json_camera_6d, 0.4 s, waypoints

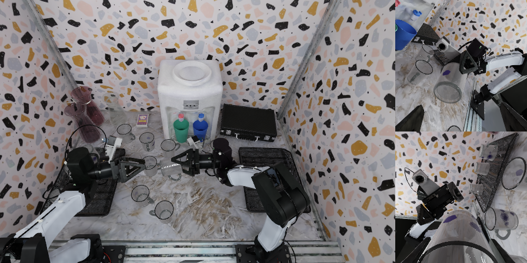R -81 121 783, -100 5 2, 4 53 84, 71. L -201 119 722, 95 -18 24, 25 0 -97, 97. Camera 872, 4 -65 -76
{"right": {"position": [-0.081, 0.121, 0.783], "rotation": [-0.028, -0.844, 0.535, 0.040, 0.534, 0.845], "gripper": 0.071}, "left": {"position": [-0.201, 0.119, 0.722], "rotation": [-0.175, -0.983, -0.049, 0.250, 0.004, -0.968], "gripper": 0.097}}

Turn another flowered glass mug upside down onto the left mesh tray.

{"right": {"position": [-0.074, 0.078, 0.741], "rotation": [-0.056, -0.891, 0.450, -0.099, 0.453, 0.886], "gripper": 0.053}, "left": {"position": [-0.162, 0.101, 0.720], "rotation": [-0.172, -0.981, -0.087, 0.229, 0.046, -0.972], "gripper": 0.098}}
